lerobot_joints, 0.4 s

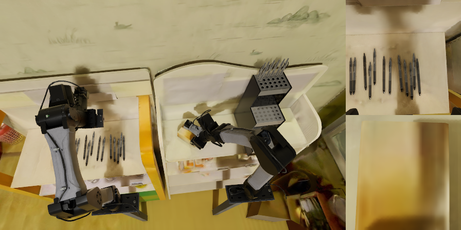R joints 33 95 46 -13 -8 -17, 286 -91 20, 30 38 -88, 78 -62 0, 61. L joints 11 76 100 -85 7 10, 271 347 313, 48 -2 -88, -1 -100 2, 92. Camera -139 44 976, 52 -3 -85, -8 -100 -2
{"right_j1.pos": 32.7, "right_j2.pos": 94.9, "right_j3.pos": 45.9, "right_j4.pos": -12.8, "right_j5.pos": -8.4, "right_j6.pos": -17.3, "right_grip.pos": 66, "left_j1.pos": 11.4, "left_j2.pos": 75.8, "left_j3.pos": 99.8, "left_j4.pos": -85.3, "left_j5.pos": 7.1, "left_j6.pos": 9.9, "left_grip.pos": 100}

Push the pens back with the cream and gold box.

{"right_j1.pos": 32.3, "right_j2.pos": 88.7, "right_j3.pos": 52.0, "right_j4.pos": -23.9, "right_j5.pos": -9.4, "right_j6.pos": -17.1, "right_grip.pos": 22, "left_j1.pos": 11.2, "left_j2.pos": 71.4, "left_j3.pos": 96.7, "left_j4.pos": -83.5, "left_j5.pos": 13.5, "left_j6.pos": 4.7, "left_grip.pos": 100}
